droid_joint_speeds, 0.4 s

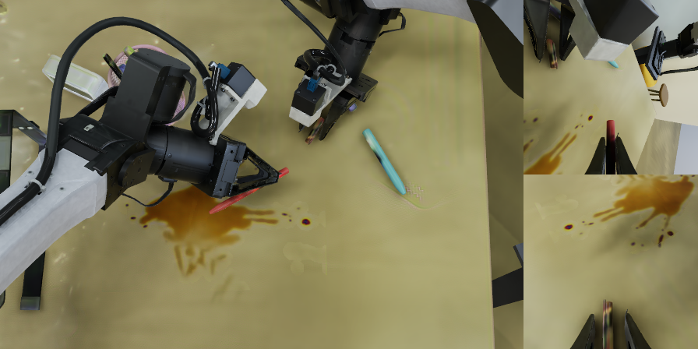R joints 29 138 99 -64 -47 -107, 295 -100 14, -48 57 -67, 77 64 0, 25. L joints -46 115 79 -26 47 -12, 225 -14 111, -29 -74 -61, -60 -35 72, 8. Camera 5 2 873, 28 -1 -96, -32 -94 -8

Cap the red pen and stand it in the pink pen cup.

[-0.02, -0.07, 0.02, -0.05, -0.02, 0.00, 1.00, -0.01, 0.00, 0.00, 0.00, 0.00, 0.00, 1.00]
